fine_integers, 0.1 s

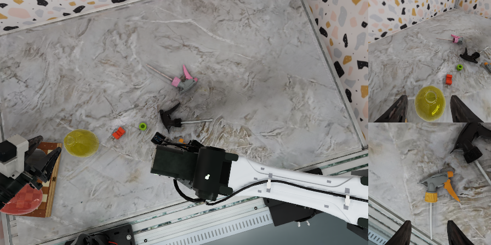R 164 -7 114, 14 13 -98, 64 -77 -1, 47. L 291 312 187, 62 -64 -44, -71 -70 1, 53. Camera 155 0 764, 17 -4 -98, -27 -96 0
16361,-707,11420,-28713,-10306,-2720,4659,29081,31151,18727,21829,-9052,13461,5304

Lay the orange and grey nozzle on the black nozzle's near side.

15551,-1869,13681,-28957,-10290,-2342,4748,29078,31141,18698,21839,-9055,13449,5304
